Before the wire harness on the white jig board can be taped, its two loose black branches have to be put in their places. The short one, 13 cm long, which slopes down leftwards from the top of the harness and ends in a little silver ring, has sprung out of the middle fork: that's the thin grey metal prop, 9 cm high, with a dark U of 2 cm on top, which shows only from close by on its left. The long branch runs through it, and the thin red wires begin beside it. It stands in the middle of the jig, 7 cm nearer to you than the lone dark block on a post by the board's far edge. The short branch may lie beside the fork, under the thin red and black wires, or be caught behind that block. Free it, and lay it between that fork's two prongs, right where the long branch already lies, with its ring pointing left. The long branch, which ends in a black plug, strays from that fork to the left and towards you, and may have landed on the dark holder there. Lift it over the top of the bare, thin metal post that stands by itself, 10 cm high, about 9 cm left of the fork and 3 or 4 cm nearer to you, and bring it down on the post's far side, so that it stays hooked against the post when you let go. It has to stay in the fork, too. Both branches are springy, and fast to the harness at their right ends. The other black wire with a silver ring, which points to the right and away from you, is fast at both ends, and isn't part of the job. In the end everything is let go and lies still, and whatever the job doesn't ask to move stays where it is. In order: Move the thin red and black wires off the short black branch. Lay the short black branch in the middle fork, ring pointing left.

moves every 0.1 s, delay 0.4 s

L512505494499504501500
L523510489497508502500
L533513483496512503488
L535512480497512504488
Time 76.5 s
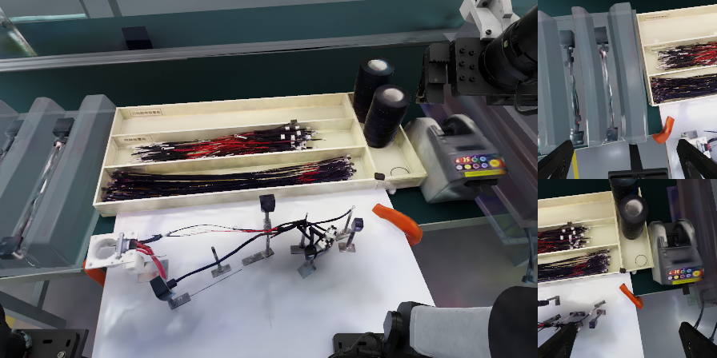C553 R563576338501587549600500498094 L387580337503590543600498496095

L534512478497511504493
L521508485498506503500
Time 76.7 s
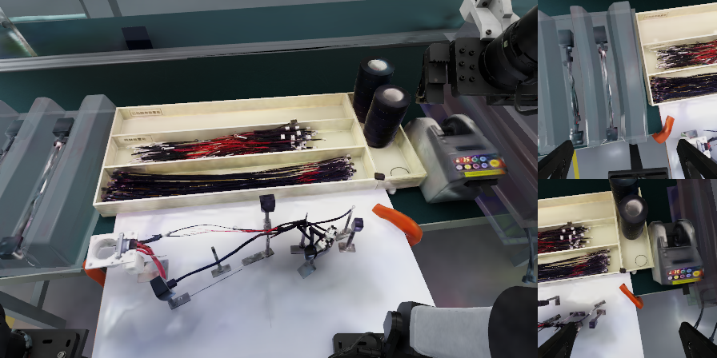C553 R563576338501587549600500498094 L390582336505591541600499492095

L519508486497506503492
L523510485497507503492
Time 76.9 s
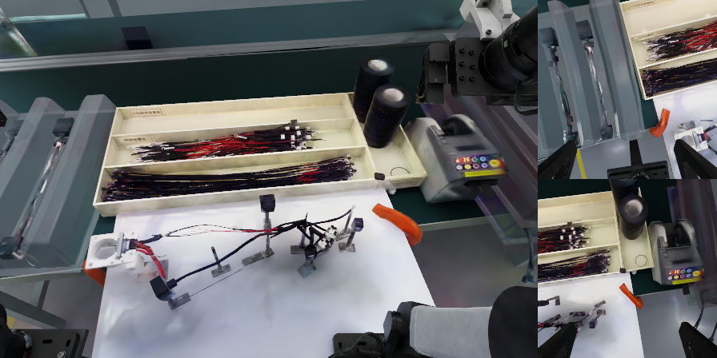C553 R563576338501587549600500498094 L396584334507592539599499485086

L531515480495510504500
L522510484497506503500
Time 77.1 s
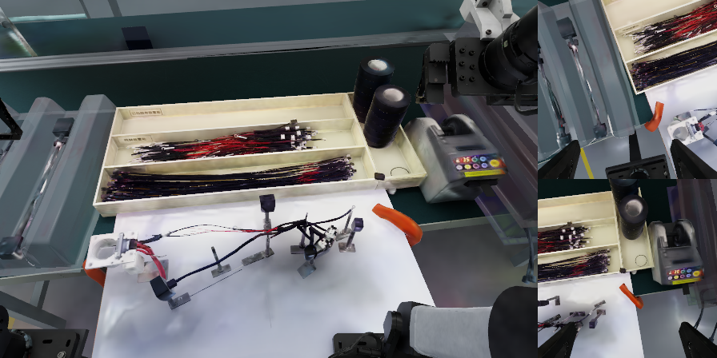C553 R563576338501587549600500498094 L402586331509593536597500476083

L519509485498505503491
L522510484497506503491
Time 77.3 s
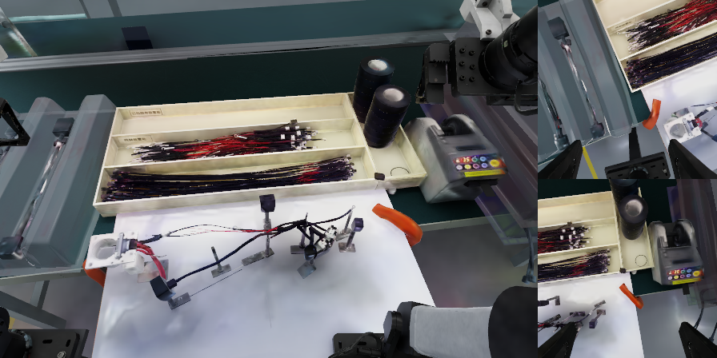C553 R563576338501587549600500498094 L406587329509593535596501472077

L530513480496509504500
L521509486498505503500
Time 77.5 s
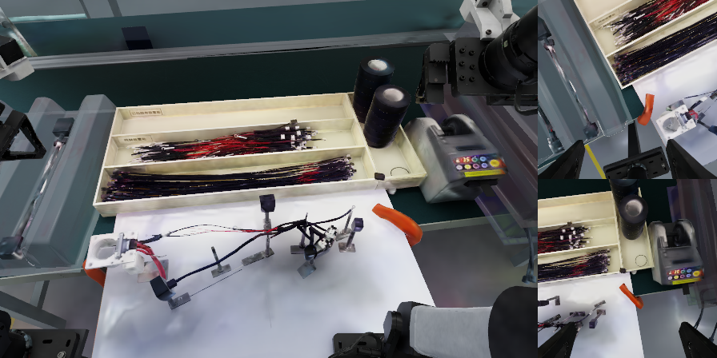C553 R563576338501587549600500498094 L412590326511594531593502463075

L519511487497504503492
L522513487497505504492
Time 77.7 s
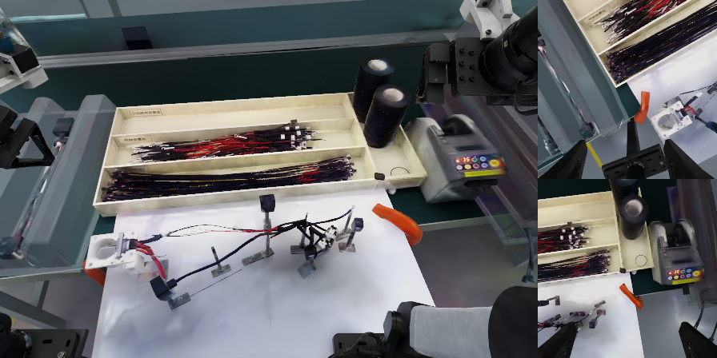C553 R563576338501587549600500498094 L416592324510595529592502460069

L530516484496509504500
L522512489497506503500
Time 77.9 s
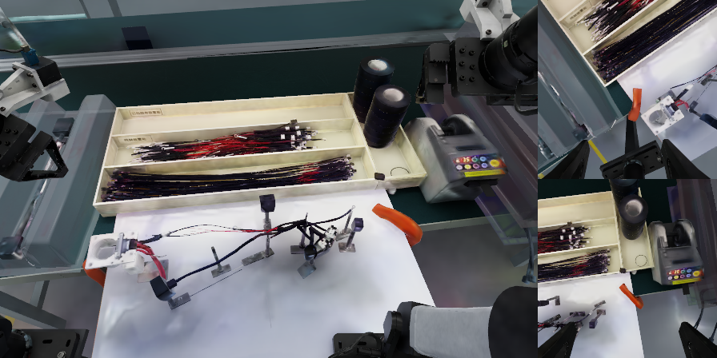C553 R563576338501587549600500498094 L422593321512596526588503452067

L521513490497505503492
L524513489497506504492
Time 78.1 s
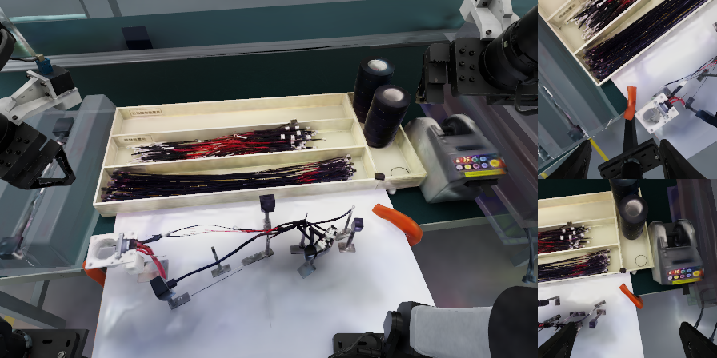C553 R563576338501587549600500498094 L425595319511596525586503449061

L532516485496509505495
L522513490497506504500
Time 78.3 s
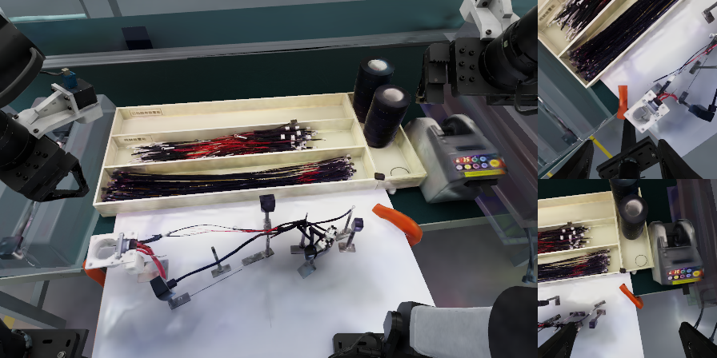C553 R563576338501587549600500498094 L431597315512597521581503442059

L521512490497505503492
L524512488497507503492
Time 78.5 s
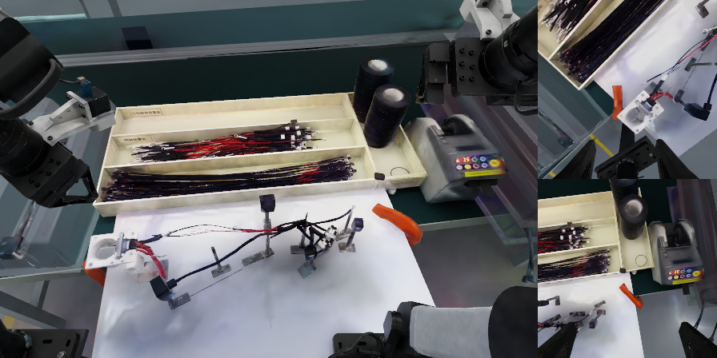C553 R563576338501587549600500498094 L434599314511597520579503439054

L532516484496510504500
L524512489497507503500
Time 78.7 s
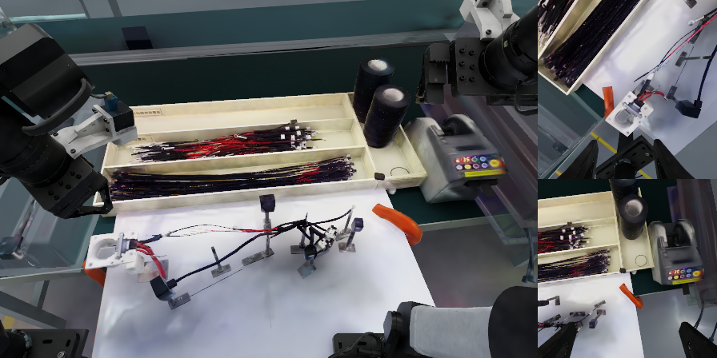C553 R563576338501587549600500498094 L440601311510598516574503433051

L525510490497507502492
L528508488497508501492
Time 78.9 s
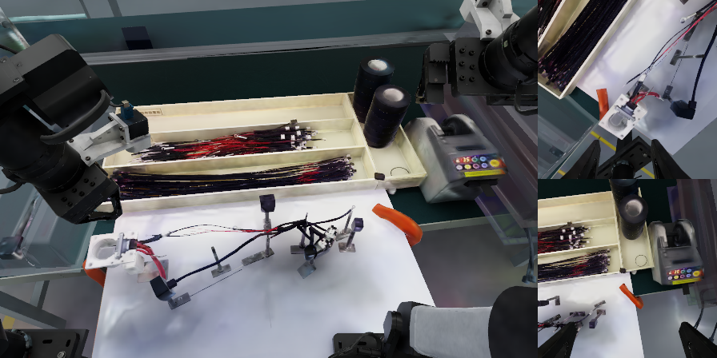C553 R563576338501587549600500498094 L443603310510598514572503430045

L536511484496511502495
L538516483496511502493
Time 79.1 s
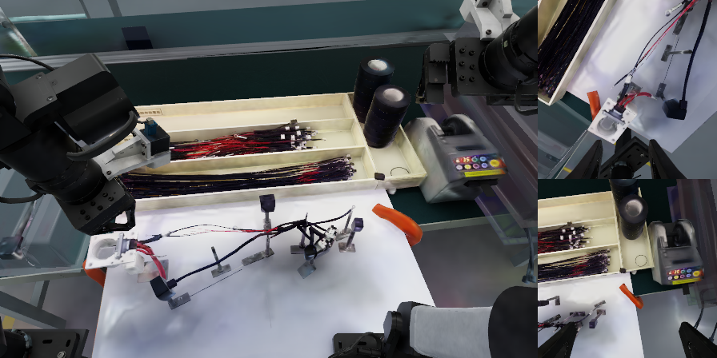C553 R563576338501587549600500498094 L449606306508599511566503425043

L533517486496509501494
L527515489497507501500
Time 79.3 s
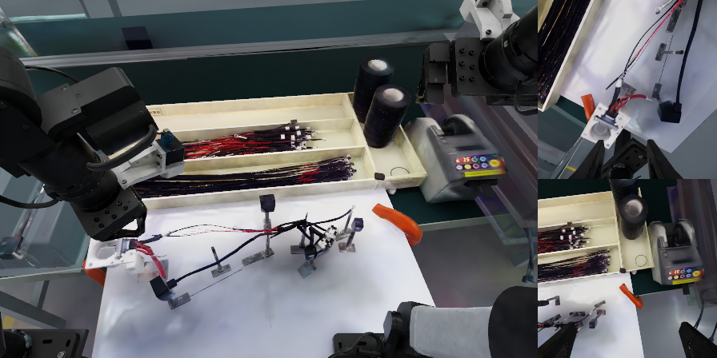C553 R563576338501587549600500498094 L452608305507599509563503422038

L520509493498505500500
L516508495499503499500
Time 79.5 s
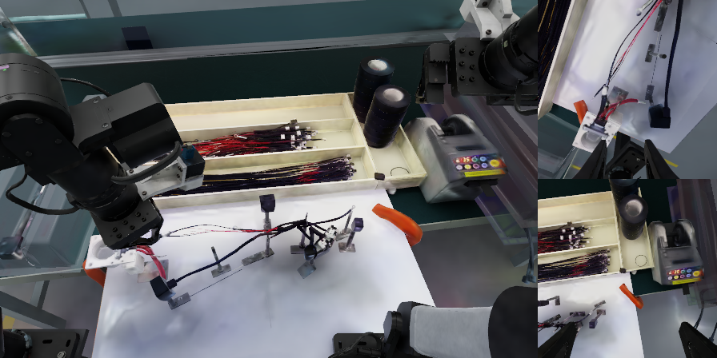C553 R563576338501587549600500498094 L458611302505600507557503418034

L512509497
L509510497
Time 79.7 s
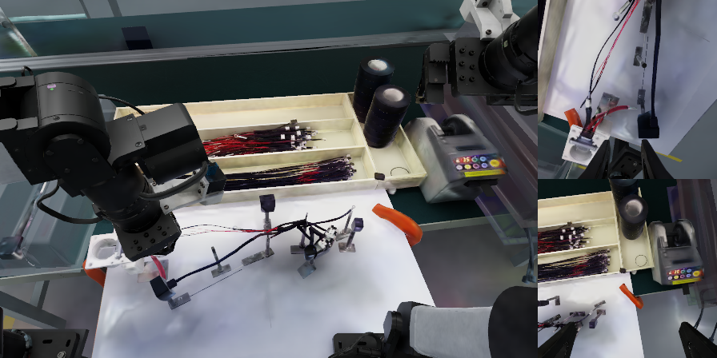C553 R563576338501587549600500498094 L462614300504600505552502415030

L507513496
L504514496
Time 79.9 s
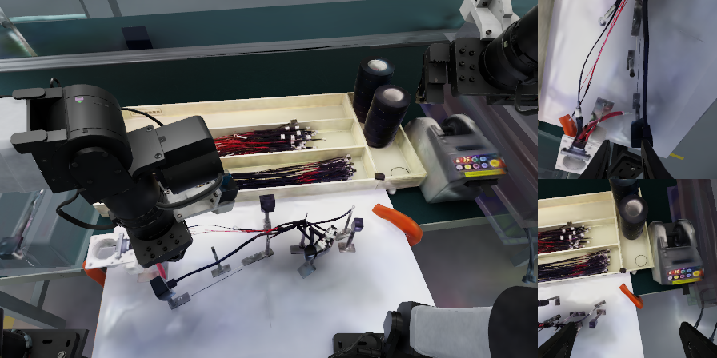C553 R563576338501587549600500498094 L465617299504600504550501414030

L503513496498499502500
L502512496498499502500
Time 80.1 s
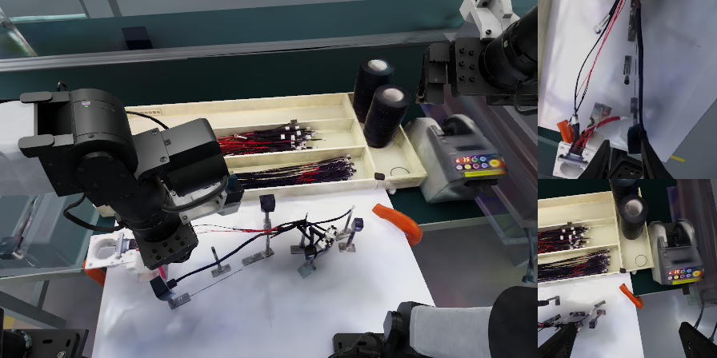C553 R563576338501587549600500498094 L468617299506600504549501413030

L502512496498499502500
L501511495498499502500
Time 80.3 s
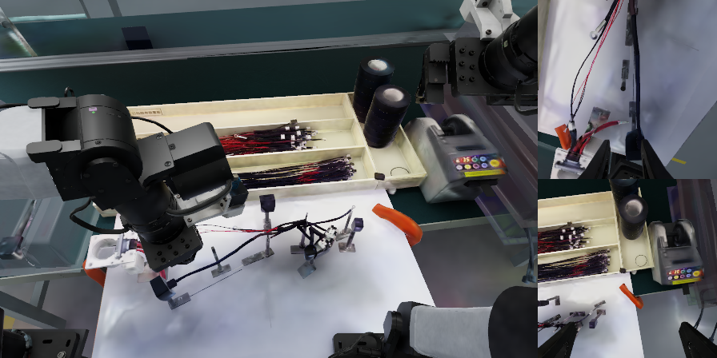C553 R563576338501587549600500498094 L469619299506600504549501413030

L500509496498499503500
L498507496499499503500
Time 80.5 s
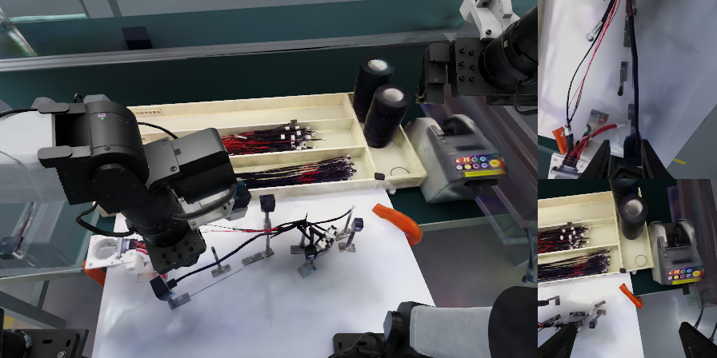C553 R563576338501587549600500498094 L470620298506600504549501413030

L497505497499499503500
L497504497
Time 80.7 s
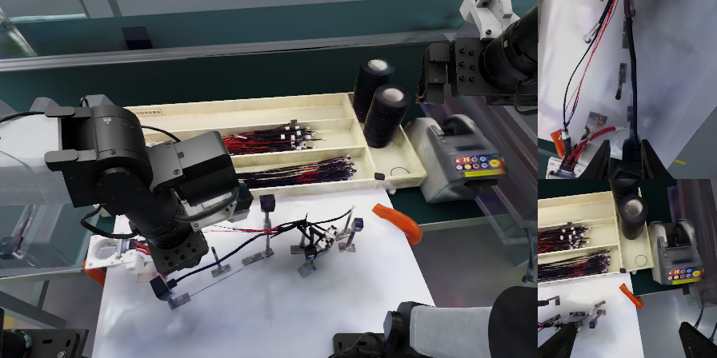C553 R563576338501587549600500498094 L470622298506600504548500412030

L496504498499499502500
L497504497499499502500
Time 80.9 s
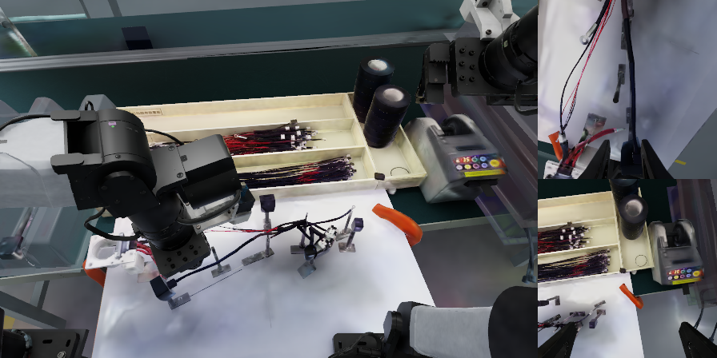C553 R563576338501587549600500498094 L471622298506600504548500412030

L497504498
L498502498
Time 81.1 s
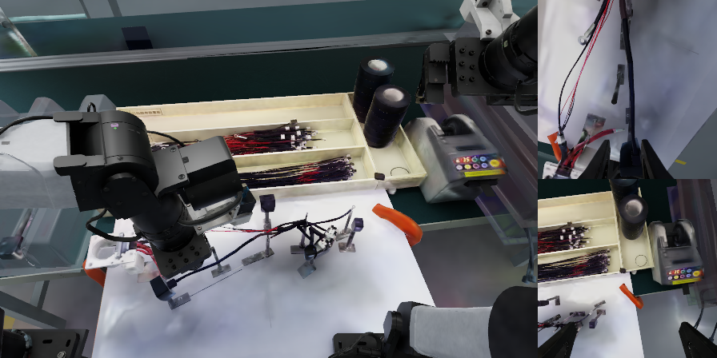C553 R563576338501587549600500498094 L471622298506600504548500412030

L498502499
L498501499
L498501499
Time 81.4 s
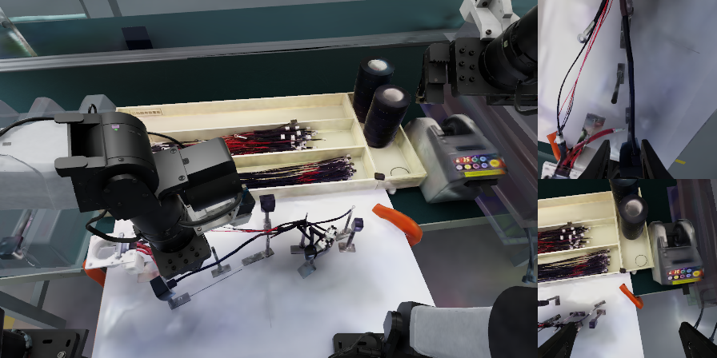C553 R563576338501587549600500498094 L471623298506600504549500413030

hold
hold
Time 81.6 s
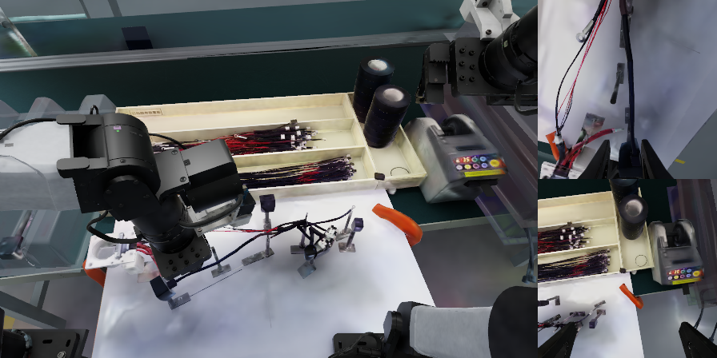C553 R563576338501587549600500498094 L471623297505600503549500413030

hold
hold
L501505499
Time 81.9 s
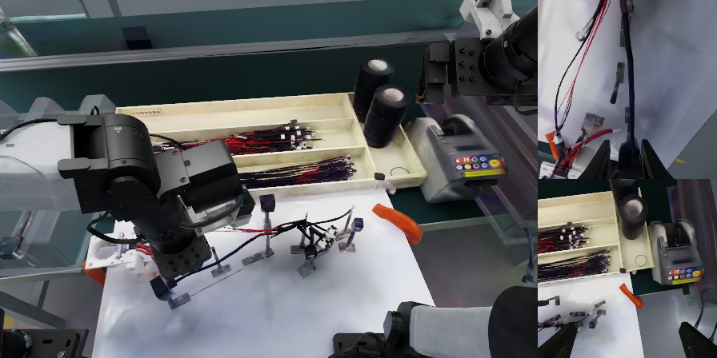C553 R563576338501587549600500498094 L470623297505600503549500413030

L502511497
L503516497
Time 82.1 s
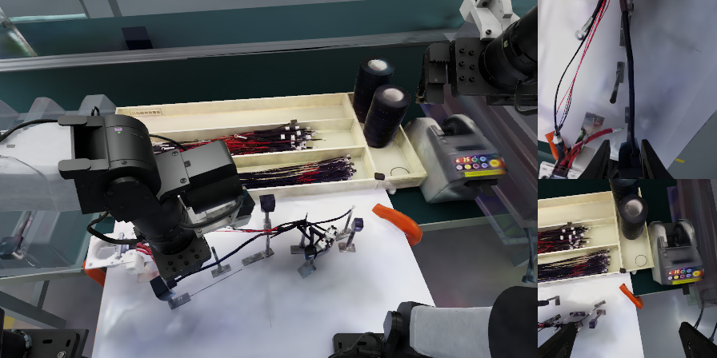C553 R563576338501587549600500498094 L470623297505600503549500413030

L505516498
L507514500
L507510501
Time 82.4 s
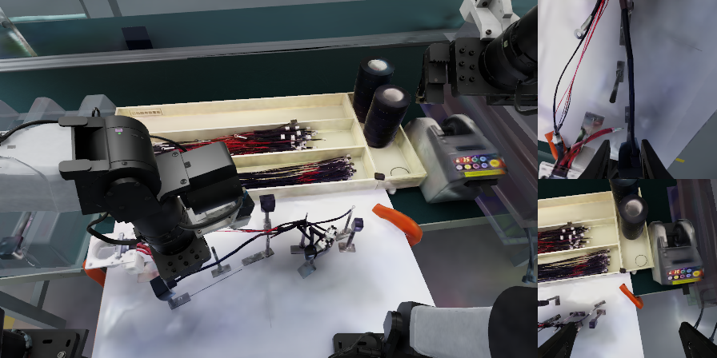C553 R563576338501587549600500498094 L470624297504600503549501413030

L507508502500499498494
L506508502500499498494
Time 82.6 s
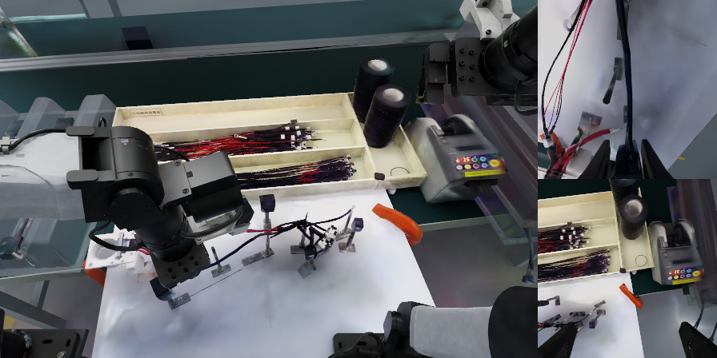C553 R563576338501587549600500498094 L469627296503600502549501413030

L505508502
L503509502
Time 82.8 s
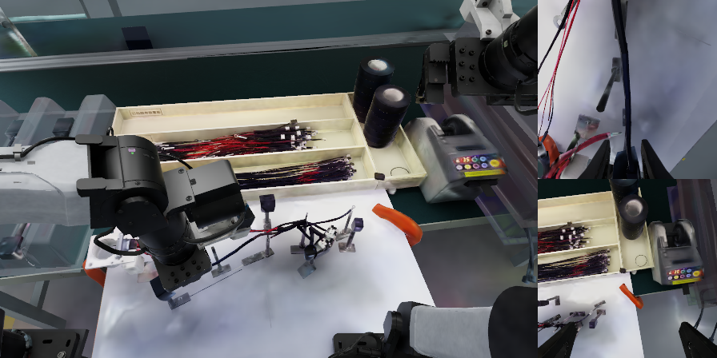C553 R563576338501587549600500498094 L470629295503600502549501413030

L504508502
L504505502
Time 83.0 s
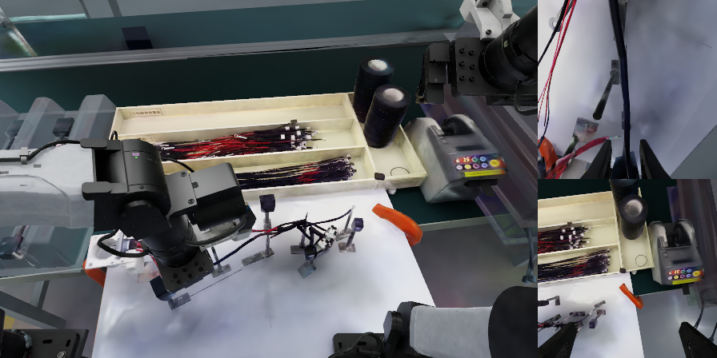C553 R563576338501587549600500498094 L470631295503600502549501413026

L504503502
L503501501
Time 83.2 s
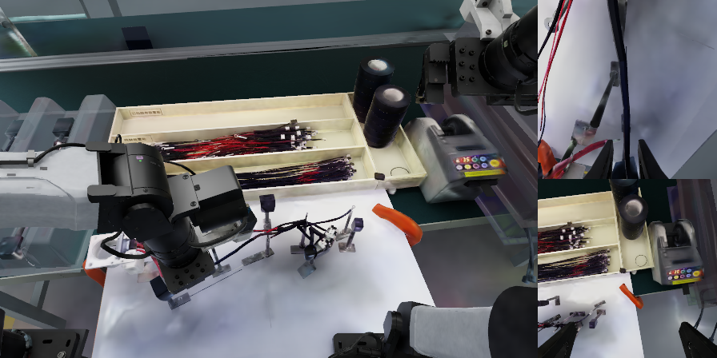C553 R563576338501587549600500498094 L470632296503600502549501413024

L502500501
L502500501
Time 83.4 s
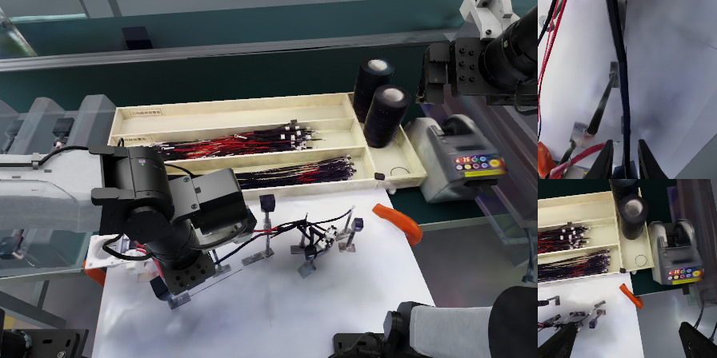C553 R563576338501587549600500498094 L470633296503600502549501413024

L502500501
hold
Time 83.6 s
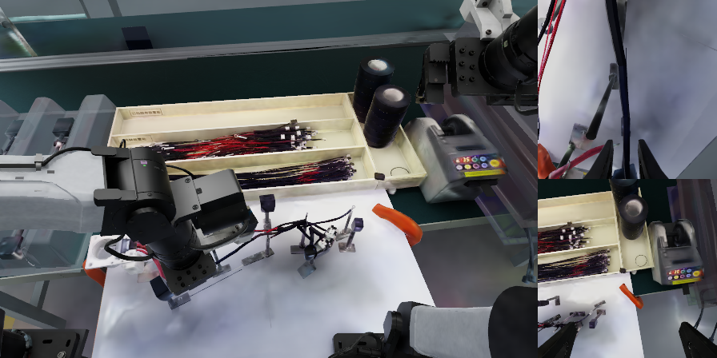C553 R563576338501587549600500498094 L471634296503600503549501413024

hold
hold
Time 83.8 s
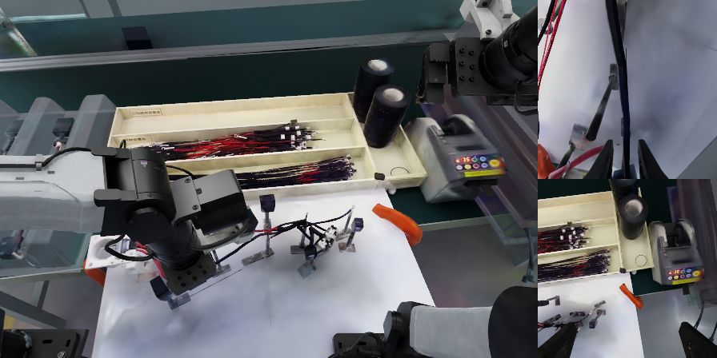C553 R563576338501587549600500498094 L471634296504600503549501413024

hold
hold
L500500500500500500477
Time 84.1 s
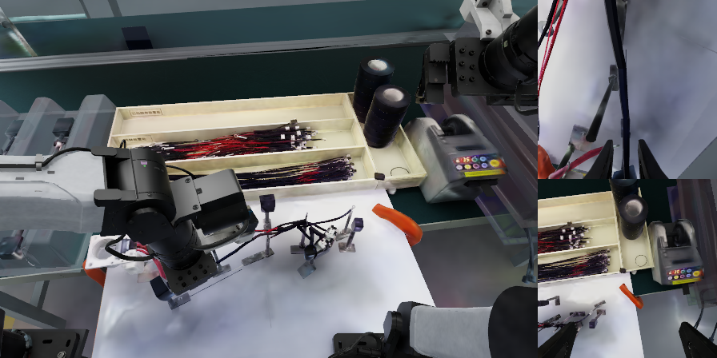C553 R563576338501587549600500498094 L471634296504600503549500413024

L500500500500500500477
L500500500500500500492
hold
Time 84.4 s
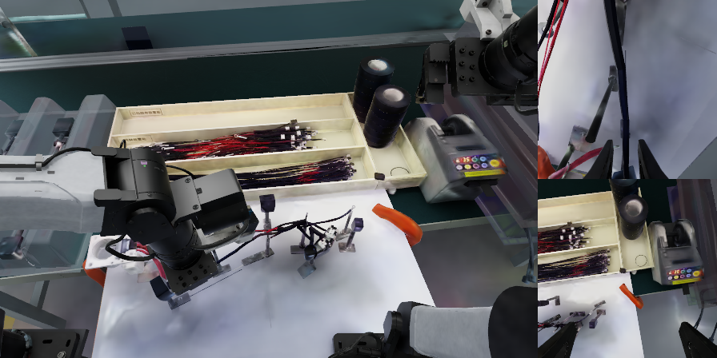C553 R563576338501587549600500498094 L471634296504600503549500413024

hold
hold
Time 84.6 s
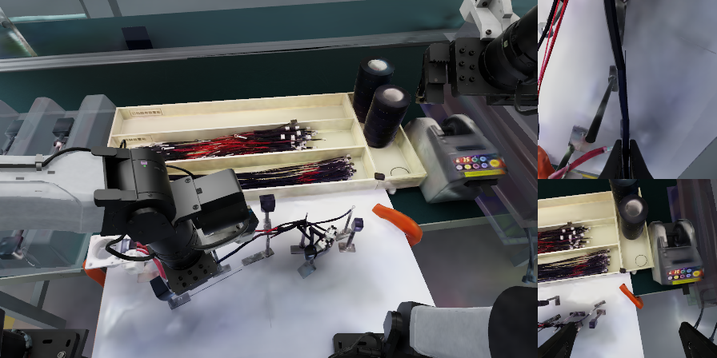C553 R563576338501587549600500498094 L471634296504600502549500413006

L500497502503502496497
L500494503505503492497
